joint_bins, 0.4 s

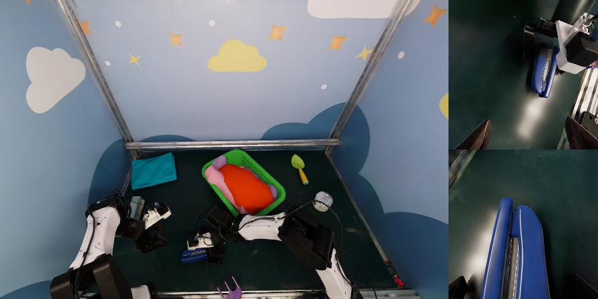R joints 58 124 74 -8 -32 -38, 180 152 15, -21 66 -72, 96 27 -4, 99. L joints 25 78 55 -78 36 84, 200 286 140, 10 -60 -80, -84 -48 26, 77. Camera -74 61 849, 70 -1 -71, -2 -100 -1

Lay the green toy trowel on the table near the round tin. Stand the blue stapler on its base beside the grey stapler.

128 128 127 129 127 126 145 128 128 128 128 128 128 198
